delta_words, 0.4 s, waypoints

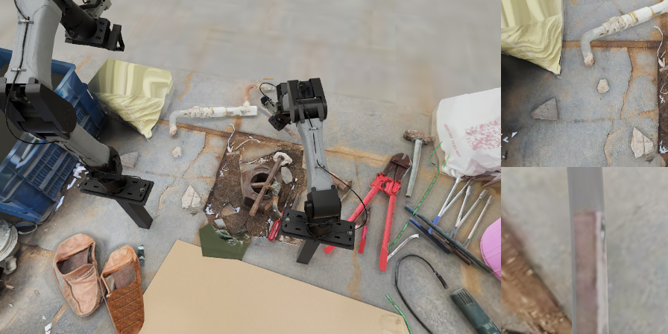R 117 1075 862, -9 91 41, 72 -23 66, 17. L -399 575 734, 9 89 45, 97 2 -23, 92. Camera 1192, 0 86 51, 100 0 0

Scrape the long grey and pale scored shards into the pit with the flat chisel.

R right 76 down 19 away 22 tipaway 6 cw 4 tipright 5 close 17 L right 0 tipaway 0
